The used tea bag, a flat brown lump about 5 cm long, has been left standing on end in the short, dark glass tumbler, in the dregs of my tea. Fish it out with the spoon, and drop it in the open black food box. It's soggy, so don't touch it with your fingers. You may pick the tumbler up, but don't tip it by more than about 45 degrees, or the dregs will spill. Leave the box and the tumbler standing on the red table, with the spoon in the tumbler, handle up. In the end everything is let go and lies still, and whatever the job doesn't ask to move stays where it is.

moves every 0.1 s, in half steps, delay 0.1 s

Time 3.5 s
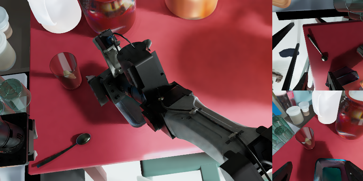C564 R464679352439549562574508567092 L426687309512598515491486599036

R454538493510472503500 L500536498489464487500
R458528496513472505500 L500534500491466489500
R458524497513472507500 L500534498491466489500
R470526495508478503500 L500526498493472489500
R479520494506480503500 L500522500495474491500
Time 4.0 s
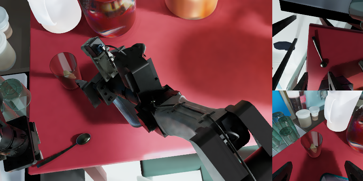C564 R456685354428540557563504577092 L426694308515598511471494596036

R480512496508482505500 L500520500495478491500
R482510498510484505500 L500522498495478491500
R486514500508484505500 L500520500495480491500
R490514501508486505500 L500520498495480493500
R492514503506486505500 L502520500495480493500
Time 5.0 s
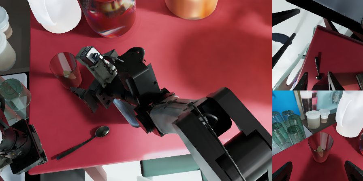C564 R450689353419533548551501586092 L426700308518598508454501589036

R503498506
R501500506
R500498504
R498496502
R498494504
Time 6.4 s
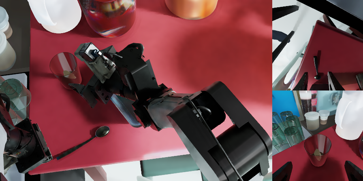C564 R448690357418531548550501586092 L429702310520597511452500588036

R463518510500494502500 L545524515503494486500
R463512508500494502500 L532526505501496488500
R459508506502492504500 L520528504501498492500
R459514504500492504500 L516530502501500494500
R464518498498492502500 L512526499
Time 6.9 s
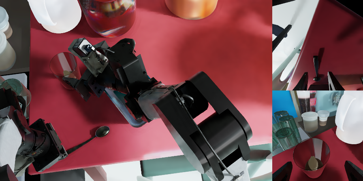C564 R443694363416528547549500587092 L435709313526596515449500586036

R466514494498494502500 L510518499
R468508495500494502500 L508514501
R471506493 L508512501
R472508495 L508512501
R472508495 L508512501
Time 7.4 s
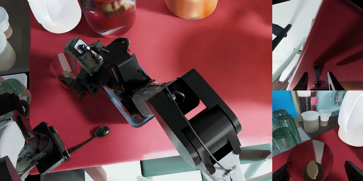C564 R440697365415528545547500588092 L436713312527595515449501586036

R472510495498496502500 L508512501
R479508492 L508508501
R483506490 L508504499
R485504488 L508504499
R485502488 L508504499
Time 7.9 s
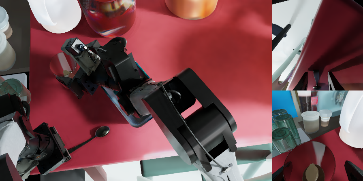C564 R438698366415527545546500589092 L436714313527595516448500586036

R485502488 L508504499
R485502488 L508504499
R487502491 L508504499
R491502493 L506504499
R496502498 L506504499
L506504499
L506504499
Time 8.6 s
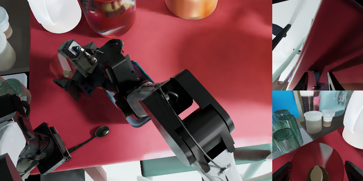C564 R436698365414527543545501589092 L436714313527595516448500586036

L506504499
L506504499
R498502500500500500460 L508502499498502498464
R494502499500500500460 L510500499498502498464
R494502499500500500460 L511500495496502498487
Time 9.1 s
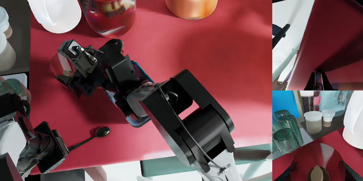C564 R436698365414527543545501589069 L436714314526595517449499586011

R496502500500500500460 L509500495498502500492
R498502500500500500460 L508500497498502500492
R498502500500500500460 L509500495496502500492
L507500495
L505500494
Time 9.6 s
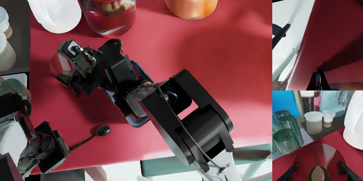C564 R435698365414527543545501589066 L436714314527595516449499586009

L504500496
R500500498 L504500496
R500496498 L502492496
R500492498 L502484496
R500484498 L500466500
R500478498 L495452508
R500474498 L488446521510500505492
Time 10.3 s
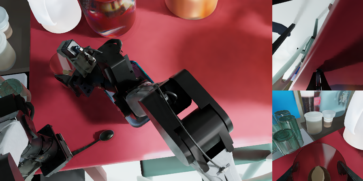C564 R435698365414527543545501589066 L439714310530595509450507586009

R500470498 L480438536517500508492
R500468498 L480436538519500508492
R500464496 L480440534517500508492
R500462496 L482444532517500508492
R502460496 L482446532517500508492
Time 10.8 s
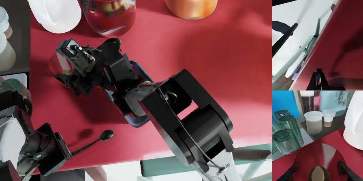C564 R435698365414528543545502589066 L439709309530595508450509586009

R502458496 L483446530515500508492
R502456496 L482446532515500508492
R502454496 L482448532517500508492
R502454498 L483454530517500508492
R502454498 L483458528517500508492
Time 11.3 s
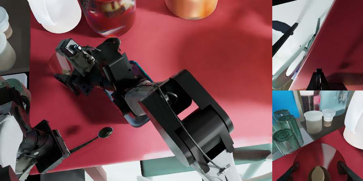C564 R435698365414529543545502589066 L439706310530595508450508586009

R502454498 L483462528515500508492
R502454498 L483464528515500508492
R502454498 L483464528515500508492
R502456500506500505490 L483464528515500508492
R500458500508500505490 L485470523513500505492
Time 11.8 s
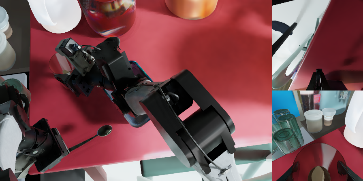C564 R435698364415530542545503589066 L438704311529595511450506586009

R500462500508500505490 L491482511508500503492
R502478500 L496494504
R502496498
R502506498
R502508498
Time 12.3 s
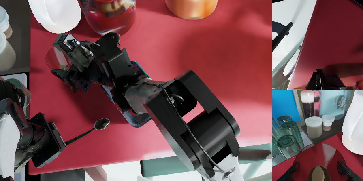C564 R435692365414527543545501589066 L437701313528595515450501587009

R502506498
R500506500
R500504500
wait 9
R502494498500502500490 L498470498507512507492
R502484498500504500490 L494442495515524514492
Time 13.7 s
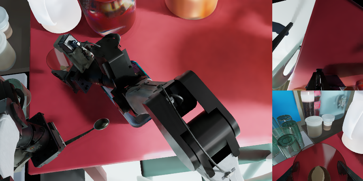C564 R435692365414527543545501589066 L437701313528595514451501587009

R502484496 L492444499517522514492
R505472492500504500490 L489438505522530518492
R509464489500506500490 L490436499520534518492
R514460485500506500490 L488426499524540523492
R516460484500506502490 L485420504527544525492
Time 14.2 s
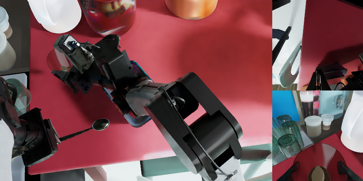C564 R436691363415528545547500588066 L437687312524595522466488593009

R518468480500506502490 L487424505527546527492
R518476478498506502490 L487428507527546527492
R518480478498506502490 L489432507525546527492
R518476478498506502490 L491434509525546525492
R520474478500506504490 L493436511525546525492
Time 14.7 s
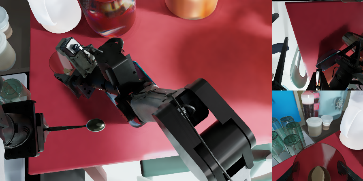C564 R439687359417529547549500587066 L436671313518592533495467594009

R518474478500506504490 L495438513525546525492
R518478478500506504490 L499440514527548525492
R521482476498506502490 L500442516528548523492
R521484476498506502490 L504444517528548523492
R520482478498506504490 L508446519528548523492
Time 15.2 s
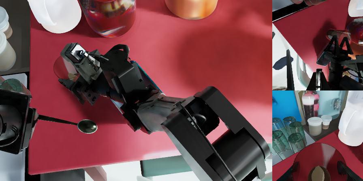C564 R443685354418528550552499586066 L434658316515588544526453585009

R520486478500506504490 L510448519528548523492
R521488476500506504490 L512450521528548521492
R521490476498506502490 L512452523528548521492
R521490476498506502490 L514454524528550521492
R520488478498506504490 L515458526528550523492
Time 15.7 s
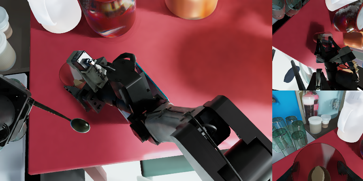C564 R447684349419528552554499584066 L435648319517582555554446565009

R520490478498506504490 L517460528528550523492
R521494476498506504490 L519466530530550521492
R521496476498506504490 L520468534530550521492
R521496476498506502490 L522474535528550521492
R521496476498506502490 L522474535528550521492
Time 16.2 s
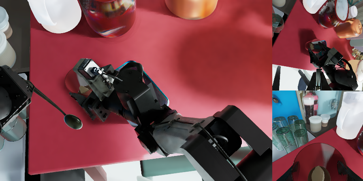C564 R451683344420528554556499583066 L438640323522574563576446536009

R521494476498506502490 L526480535528550521492
R520496478498506504490 L528482535528550521492
R522498478498506504490 L532484536526550521492
R522500478498506502490 L534486536526552521492
R522502478498506502490 L538490536528552521492
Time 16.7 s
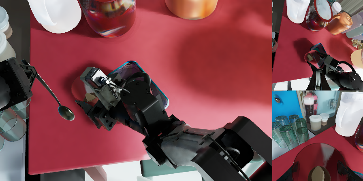C564 R455683339422528556558499582066 L441636328530567568589455505009

R520500478498506502490 L539492534528552521492
R520502478498506502490 L543496531528552519492
R520504478498506502490 L543500531528552519492
R516502486498506504490 L545502531526550519492
R509502493496504504490 L543508527522546516492
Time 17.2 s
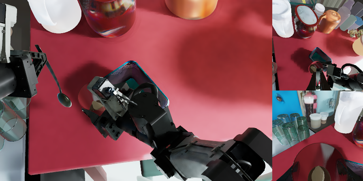C564 R459683334423527558559498580066 L446633333541559570591470472009

R504500498 L538510522519540514492
L532510520515534512492
L530512517513530509492
L530512519513528507492
R502502500 L530510517513526507492
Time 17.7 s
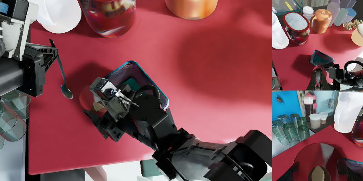C564 R459683334423527558560499580066 L450633336548556567586483452009

R502504500 L529514515510524505492
L523518513504520502492
L517518512502514500492
L515516510500510498492
L515514508498508496492
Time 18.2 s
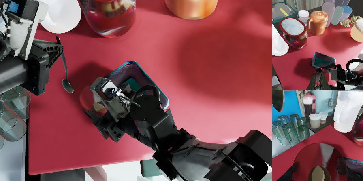C564 R459683334423527558561501579066 L452633337551555566582490444009

L515514508498508496492
L515514508498508496492
L511514507496506496492
L506514503
L504512502
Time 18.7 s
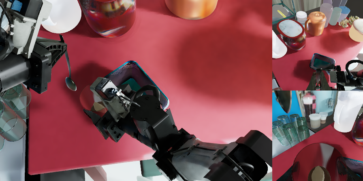C564 R459683334423527558561501579066 L454633338554554565581490442009

L502508500
L502506498
L500506500
L500504500
hold
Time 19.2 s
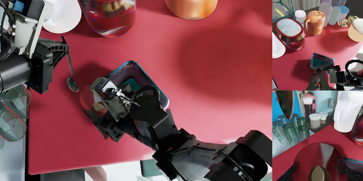C564 R459683334423527558561501579066 L454634338555554564580488441009

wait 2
L513526489496500498492
L526548481492502495492
L531554471490502495492
L520534478498496496492
L510522485502492496492
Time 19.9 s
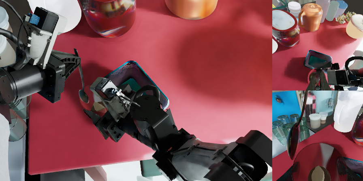C564 R459683334423527558561501579066 L458644337558556560578484439009

L501510488502492496492
L497512492500492496492
L492510495502492496492
L493512493502492496492
L495502493502494498492
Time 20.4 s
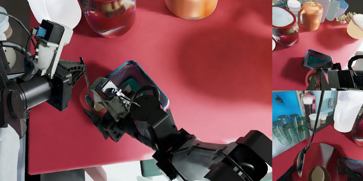C564 R459683334423527558561501579066 L459650336558554561579483441009

L495498493502494498492
L492496495506496497492
L493500493506496497492
L491498493504496496492
L490488495508496497492
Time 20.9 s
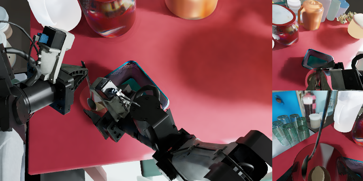C564 R459683334423527558561501579066 L459654336558553562579483441009

L492480501512496497492
L494480497510496497492
L495482493506496499492
L493484493
L492484495
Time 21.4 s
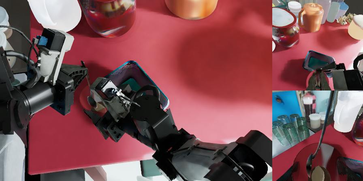C564 R459683334423527558561501579066 L459654337559550564578485440009

L492484495
L492484495
L494486495
L496492498
L498496498
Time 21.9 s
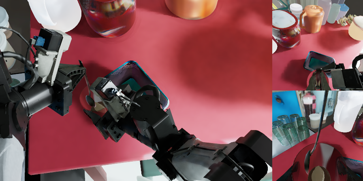C564 R459683334423527558561501579066 L458652336558549565579486441009

hold
hold
hold
R502500500 L498520498496500498492
R504500502 L497542494494500495492
R504500502 L498550496494500495492
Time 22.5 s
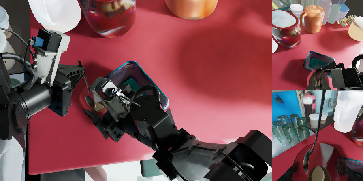C564 R459683334423527558561501579066 L458653336558549566580485441009

R504500502 L502546498496502496492
R508500505 L506538503
R510500505 L506538503
R509500507 L508542505496500496492
R509500507 L507542507
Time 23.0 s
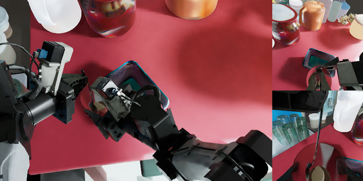C564 R460683334424527559561501579066 L458661336558547566579484441009

R510498505 L509542507494500495492
R510498505 L507540509
R508498505 L505532509494502497492
R506498503 L505530507
R504496502 L505526507498502500492
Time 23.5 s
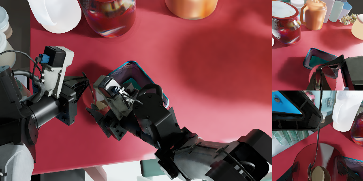C564 R461683335424527559561501579066 L458665337558546567580484442009

R504496502 L505524507
R504496502 L506524505
R504496502495502506490 L506520503
R502496502489504509490 L504518500
R502496502476508518490 L500518500
